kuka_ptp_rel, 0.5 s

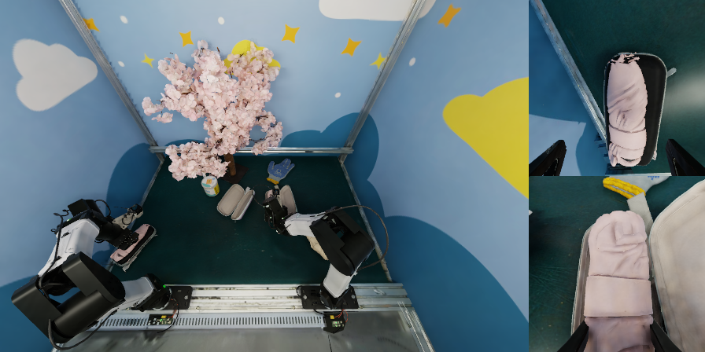R joints 41 102 43 10 23 26, 361 -118 32, 70 4 -71, 5 -100 -1, 45. L joints 44 75 51 -47 2 71, 205 490 107, 25 18 -95, -42 -86 -28, 89. Camera -52 -54 803, 63 -2 -78, -1 -100 2

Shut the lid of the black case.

R: PTP_REL {A1 0.08, A2 0.67, A3 0.21, A4 0.15, A5 -0.08, A6 -0.34}
R: GRIP(55.8)
L: GRIP(90.6)
